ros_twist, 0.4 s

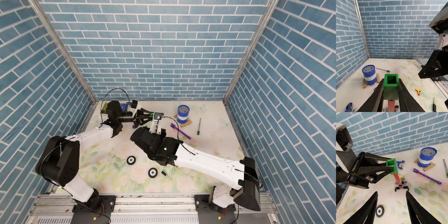R 281 11 270, 86 15 -49, 3 -97 -26, 58. L 361 20 269, 5 -100 0, -100 -5 1, 26. Camera -53 -58 801, 64 -1 -77, -1 -100 1

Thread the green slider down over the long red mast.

right_twist: {linear: {x: 0.000, y: 0.000, z: 0.000}, angular: {x: 0.00, y: 0.00, z: 0.00}}
right_gripper: {position: 0.058}
left_twist: {linear: {x: -0.001, y: 0.000, z: 0.000}, angular: {x: 0.00, y: 0.00, z: 0.00}}
left_gripper: {position: 0.000}
